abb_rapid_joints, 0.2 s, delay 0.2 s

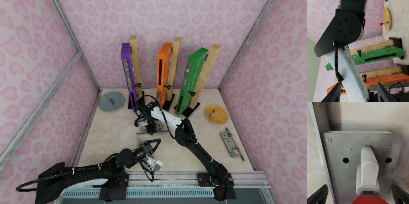R joints 48 154 146 -83 -1 -48, 335 74 16, -3 0 -100, 99 10 -3, 93. L joints -67 47 8 44 -10 107, 149 32 223, 55 -83 6, 26 10 -96, 49. Camera -111 59 883, 63 0 -78, -1 -100 0
T_ROB_R: MoveAbsJ [48.2,154.2,145.9,-82.6,-1.0,-47.5], vmax, fine, tool0;
T_ROB_R: g_MoveTo 92.8;
T_ROB_L: MoveAbsJ [-67.1,47.1,7.8,43.6,-10.4,106.8], vmax, fine, tool0;
T_ROB_L: g_MoveTo 49.1;

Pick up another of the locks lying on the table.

T_ROB_R: MoveAbsJ [48.2,154.2,145.9,-82.7,-1.0,-47.5], vmax, fine, tool0;
T_ROB_R: g_MoveTo 53.1;
T_ROB_L: g_MoveTo 50.2;
